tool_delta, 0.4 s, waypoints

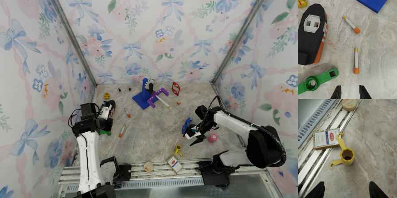R 245 743 271, -61 71 -35, -49 1 87, 59. L -227 646 341, 12 83 55, 98 -1 -19, 24. Camera 859, 1 78 62, 100 -1 0

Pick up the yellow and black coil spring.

R501500574499501499501 L500500500500500500499
